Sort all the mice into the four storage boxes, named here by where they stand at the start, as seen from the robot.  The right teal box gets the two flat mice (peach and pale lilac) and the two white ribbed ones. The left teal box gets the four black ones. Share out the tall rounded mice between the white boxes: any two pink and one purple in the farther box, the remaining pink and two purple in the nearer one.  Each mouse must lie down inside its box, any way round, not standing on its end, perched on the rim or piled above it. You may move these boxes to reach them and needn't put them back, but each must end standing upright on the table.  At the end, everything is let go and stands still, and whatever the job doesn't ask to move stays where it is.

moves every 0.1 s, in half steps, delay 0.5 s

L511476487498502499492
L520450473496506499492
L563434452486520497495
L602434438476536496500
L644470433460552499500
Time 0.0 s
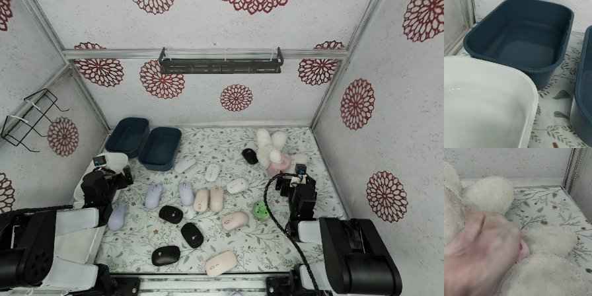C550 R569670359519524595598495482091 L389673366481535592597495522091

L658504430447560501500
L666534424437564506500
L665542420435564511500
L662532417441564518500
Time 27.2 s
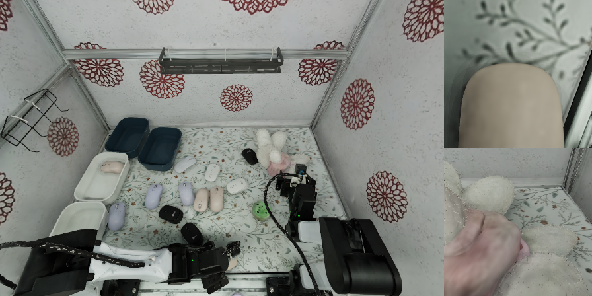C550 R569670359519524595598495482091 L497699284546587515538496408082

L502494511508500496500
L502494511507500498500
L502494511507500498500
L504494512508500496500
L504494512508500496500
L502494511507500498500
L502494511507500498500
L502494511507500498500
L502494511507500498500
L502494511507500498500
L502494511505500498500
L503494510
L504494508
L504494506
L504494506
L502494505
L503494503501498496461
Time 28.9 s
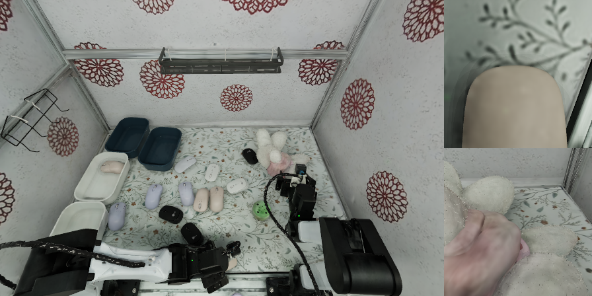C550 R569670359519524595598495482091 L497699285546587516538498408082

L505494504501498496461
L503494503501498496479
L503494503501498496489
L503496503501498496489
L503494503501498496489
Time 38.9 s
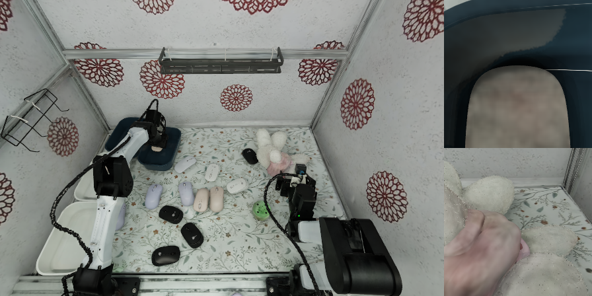C550 R569670359519524595598495482091 L416697422491587548598516490055

L504502501502502501509
L504502501500502500506
L502506494
L503506492
L503508492
L503506492
L500480481
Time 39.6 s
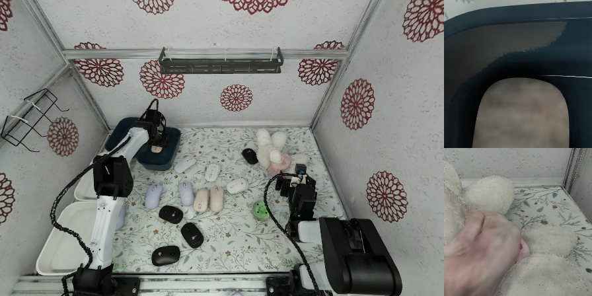C550 R569670359519524595598495482091 L416696423491587549598516490063

L498452468
L497406448
L495352435
L508308433
L520296429507504498500
L562354405502508494522
L601414385494510492522
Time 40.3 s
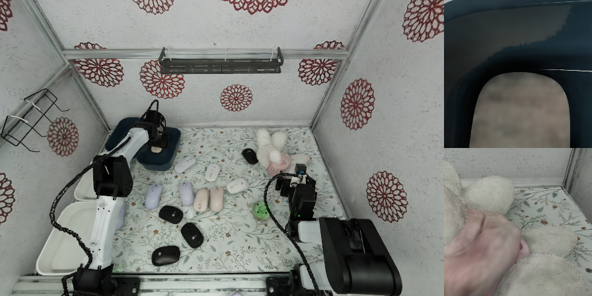C550 R569670359519524595598495482091 L416697420490589546598516489063

L629466371491512489512
L642486378494512487500
L639490385499508485500
L632480395502506482500
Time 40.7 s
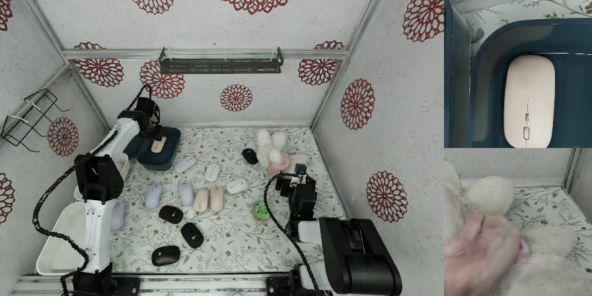C550 R569670359519524595598495482091 L418668413492585552598516489073

L628472400505504480500
L628470400507504479500
L628478400505502480500
L625490402504502482500
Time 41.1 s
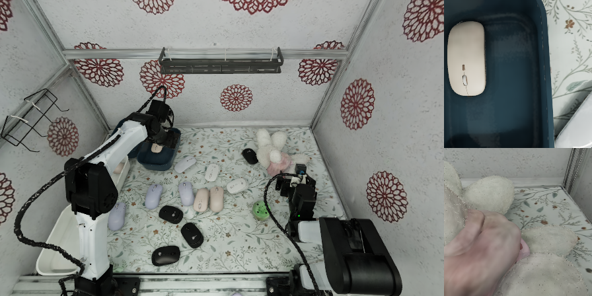C550 R569670359519524595598495482091 L441667393499589546597512478084

L605510424503500484500
L583530444501498485500
L545538475501494490500
L519542500503492492500
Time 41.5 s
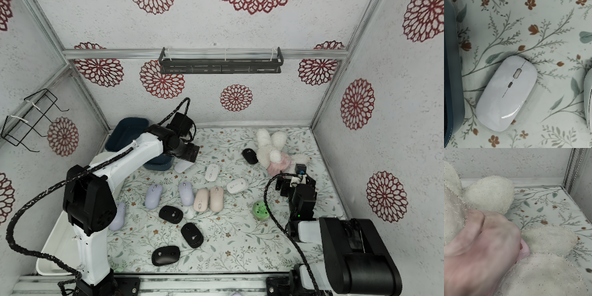C550 R569670359519524595598495482091 L465666377509588546595505471084

L502538507501492496500
L495534502498494499500
L492522497
L491516497
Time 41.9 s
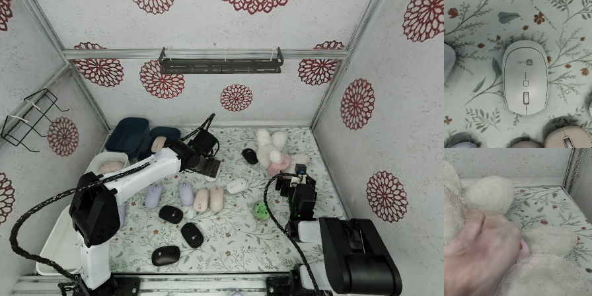C550 R569670359519524595598495482091 L483670366517587546594499466084

L489516494
L487516494
L488516492497496503500
L488518492497496503500
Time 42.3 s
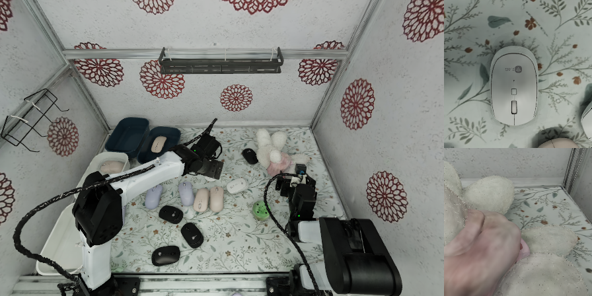C550 R569670359519524595598495482091 L484673367519586548595498468084

L488518492497496503500
L488518492494498504500
L486516491494498504500
L488516492494498504500
L488516492494498504500
